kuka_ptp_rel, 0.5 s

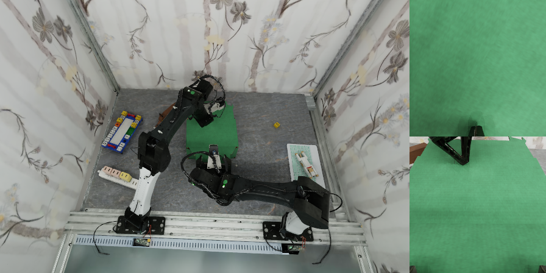R joints 72 95 62 -20 57 48, 251 13 156, 89 5 -45, 6 -100 2, 94. L joints -29 131 132 -73 9 27, 439 49 141, 18 -26 -95, -84 -55 -1, 0. Camera -122 33 974, 50 2 -86, 4 -100 0

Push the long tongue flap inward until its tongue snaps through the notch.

R: PTP_REL {A1 1.07, A2 3.53, A3 -4.46, A4 6.38, A5 0.71, A6 1.33}
R: GRIP(93.8)
L: PTP_REL {A1 0.45, A2 0.11, A3 -1.32, A4 1.18, A5 0.04, A6 -0.09}
